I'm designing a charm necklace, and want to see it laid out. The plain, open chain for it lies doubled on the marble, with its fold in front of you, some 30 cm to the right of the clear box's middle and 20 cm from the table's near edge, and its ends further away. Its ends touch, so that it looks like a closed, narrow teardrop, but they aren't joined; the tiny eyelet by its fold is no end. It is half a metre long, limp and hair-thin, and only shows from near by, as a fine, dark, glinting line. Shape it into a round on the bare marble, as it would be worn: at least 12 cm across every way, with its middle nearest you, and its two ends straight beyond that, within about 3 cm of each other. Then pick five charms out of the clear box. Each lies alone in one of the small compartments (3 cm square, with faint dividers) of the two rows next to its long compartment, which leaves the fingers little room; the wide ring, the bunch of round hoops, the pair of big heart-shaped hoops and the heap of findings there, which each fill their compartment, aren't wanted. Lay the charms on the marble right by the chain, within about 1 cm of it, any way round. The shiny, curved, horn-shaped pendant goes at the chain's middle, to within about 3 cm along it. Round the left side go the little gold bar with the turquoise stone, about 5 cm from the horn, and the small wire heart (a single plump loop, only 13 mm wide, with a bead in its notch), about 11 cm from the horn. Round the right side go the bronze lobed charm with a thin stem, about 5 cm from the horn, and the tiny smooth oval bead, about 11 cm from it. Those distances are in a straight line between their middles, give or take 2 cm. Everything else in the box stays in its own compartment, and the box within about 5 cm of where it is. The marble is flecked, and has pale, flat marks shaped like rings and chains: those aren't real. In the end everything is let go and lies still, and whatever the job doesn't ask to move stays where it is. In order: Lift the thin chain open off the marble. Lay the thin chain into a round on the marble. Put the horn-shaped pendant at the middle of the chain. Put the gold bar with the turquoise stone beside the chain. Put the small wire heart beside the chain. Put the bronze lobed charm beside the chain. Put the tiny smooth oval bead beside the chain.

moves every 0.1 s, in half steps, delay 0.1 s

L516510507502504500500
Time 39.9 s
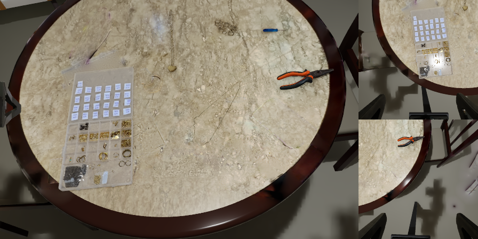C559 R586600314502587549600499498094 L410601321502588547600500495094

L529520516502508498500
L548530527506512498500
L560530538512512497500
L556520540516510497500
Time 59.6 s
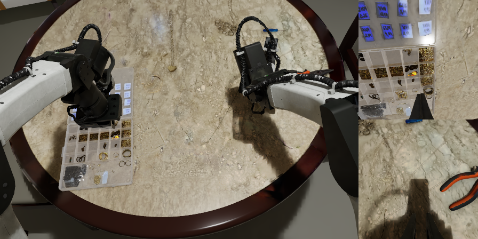C559 R540673382524571566595498468014 L442664342507600505600492504000

R451494507502502502500 L456520461485492515500
R468498506 L469514476489496513500
R470502506 L471514478489496513500
R482500505 L471514482491496513500
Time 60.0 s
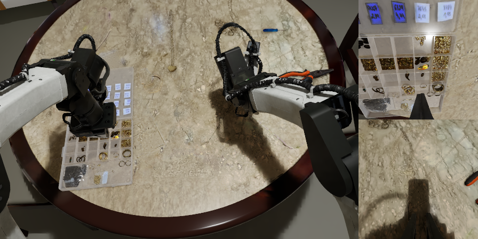C559 R533674382522571567595499470014 L440666339506600502600494506000

R482500501 L473516484491496511500
R486498503 L473520484491496511500
R490500505 L473520486491496511500
R490500507 L475522488493496512500
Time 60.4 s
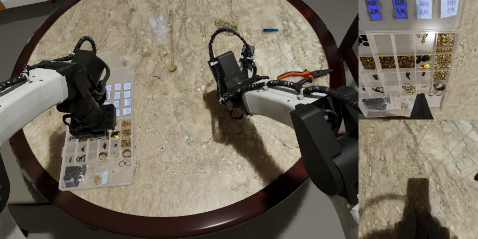C559 R530678382522571566595499469014 L439666338505600501600495507000

R490496507 L475520488493498512500
R490500507 L475524488493498512500
R490506505 L475524490493498512500
R490510503 L475526488491498511500
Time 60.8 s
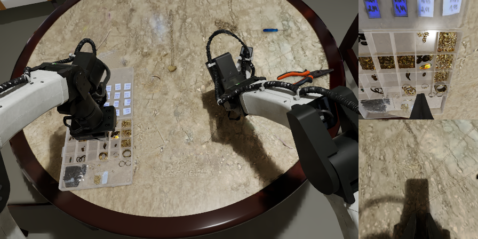C559 R530678382524571567595498468014 L439668338505600501600494507000

R490510503 L475524490491498511500
R490510503 L475522488491498511500
R490510503 L475522486491498511500
R490510503 L473522486491498511500
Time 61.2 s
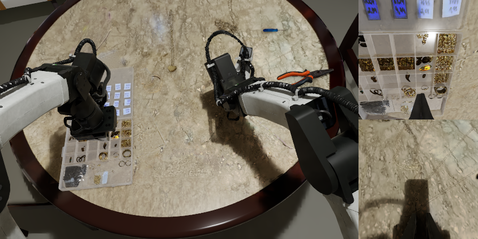C559 R529678383524570567594498467014 L439668338506600502600494507000

R492508499 L473520486489498511500
R496508496 L475518488491498511500
R498510494 L477518489491498511500
R498508494 L485518491491498509500
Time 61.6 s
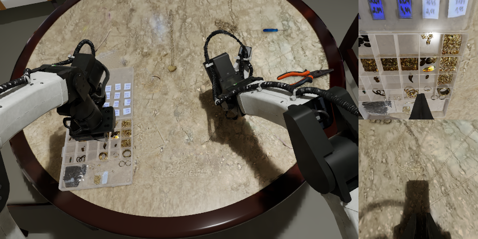C559 R529678384524569568594500467014 L437668338503600502600497508000

R498508494 L491516489492500505500
R498508494 L495514490492500503500
R498508494 L497506492
R500508494 L499502492
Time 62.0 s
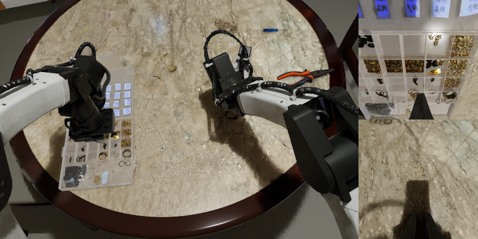C559 R529678384524569568594500467014 L436670338501600500600499508000

R500506494 L501500492
R500506496 L500498494
R498506496 L500498496
R498506496
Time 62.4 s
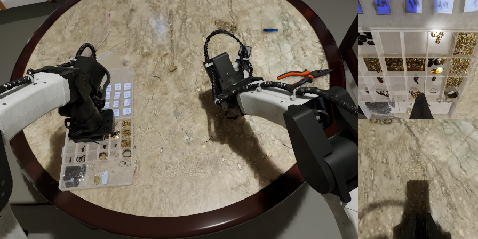C559 R528678384524569568594500467014 L436670337500600498600500508000

R500506496
R500506496
R500506496
R500506496 L502498502
R500506496 L502498502
R500504496
R500504496
R500506496
R500504496498498500495
R500504496498498500495
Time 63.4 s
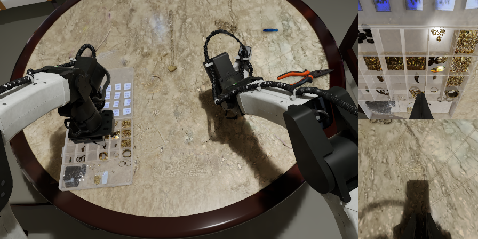C559 R528678384524570568594500467011 L436670337500600498600500508000

R502474498498500498495
R506444498498502496495
R502430500498496496500
R500418502502494496500
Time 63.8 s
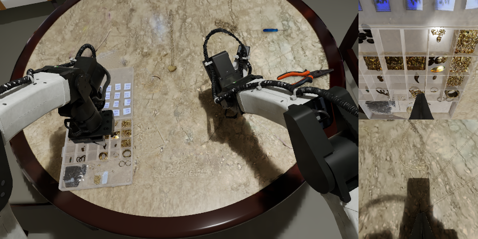C559 R527678383522572566595500469000 L436670337500600498600500508000

R504418496508486497500
R511420489512478499500
R519420479514472499500
R523422481520470501500
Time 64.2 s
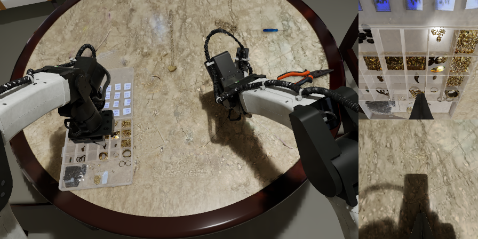C559 R527678376516577562598496479000 L436670337500600498600500508000

R527422486524466504500
R535422486526464506500
R549426485526460506500
R559430484526458504500
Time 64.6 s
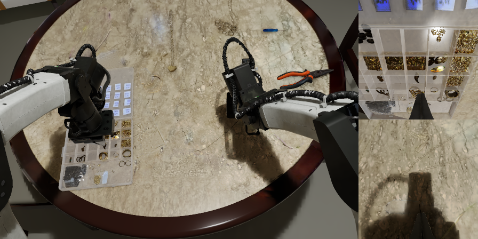C559 R531678368504578562600498496000 L436670337500600498600500508000

R566450504528458504500
R569472524528460502500
R550470535528472500500
R541466551524474496500
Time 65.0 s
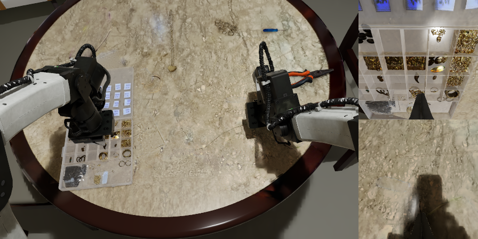C559 R537678363484577562598505519000 L436670337500600498600500508000

R532466564523474491500
R507466579521466491500
R486464589520460493500
R467466582518456493500
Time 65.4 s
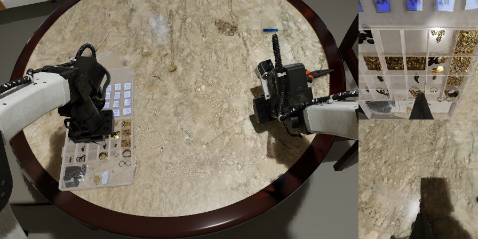C559 R539678369473574561594505534000 L436670337500600498600500508000

R455466573516454495500
R450466565516456495500
R448466561514456495500
R443466552514456495500
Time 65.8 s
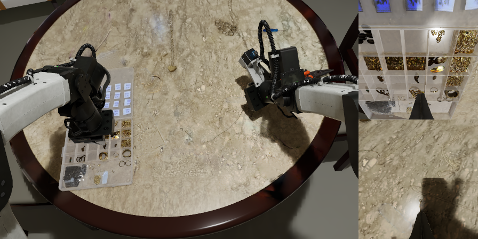C559 R529678379458573553582506557000 L436670337500600498600500508000

R439466548514456497500
R432468536516456497500
R430468528516458497500
R441468520516466497500
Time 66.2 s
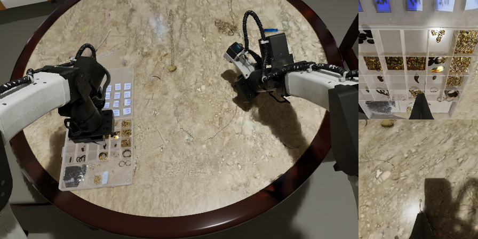C559 R520678384446573543567507573000 L436670337500600498600500508000

R451470519516470497500
R461470518516476497500
R467472520516478497500
R475472520516484497500
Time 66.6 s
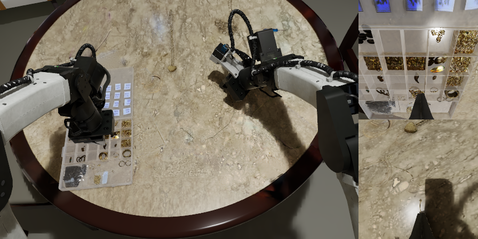C559 R513678383440572535557507582000 L436670337500600498600500508000

R477474521516486497500
R479476521516488497500
R481476523516490497500
R485482523516492497500
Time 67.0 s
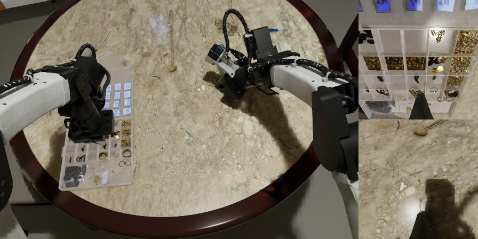C559 R510678383438572531552507585000 L436670337500600498600500508000

R490488525516496497500
R494490526516498497500
R496488526516500495500
R498490526514500495500
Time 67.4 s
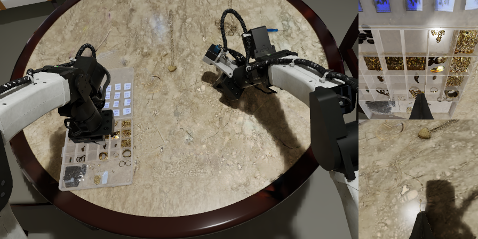C559 R509678383436571530549507587000 L436670337500600498600500508000

R498490524514500495500
R498488524514500495500
R500488524514502495500
R503490522514502495500
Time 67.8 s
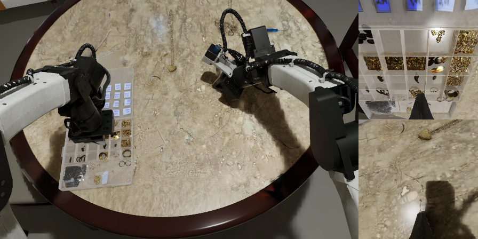C559 R509678383436571530548507587000 L436670337500600498600500508000

R503490520512502495500
R503490520512504495500
R503490518510504497500
R503490516508504499500
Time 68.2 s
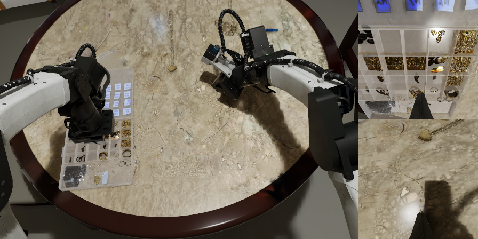C559 R508678384437571531548504588000 L436670337500600498600500508000

R505490514506502500500
R503490510
R503490508
R503492508
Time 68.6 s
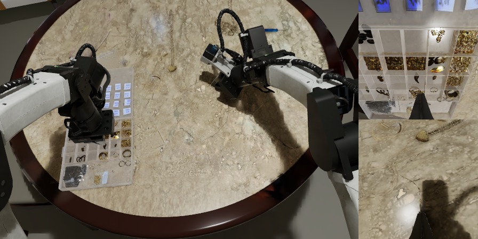C559 R508678385438571533549501587000 L436670337500600498600500508000

R504492506
R500492504
R498492502
R498492502
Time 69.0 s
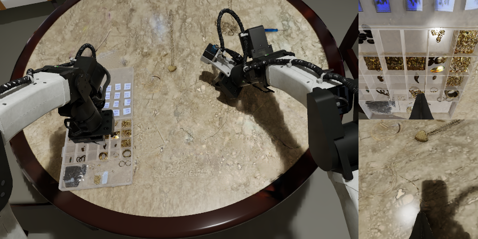C559 R508678385439571534549501587000 L436670337500600498600500508000

R498492502
R498492502
R498492502
R498492500
R498494500
R498496498
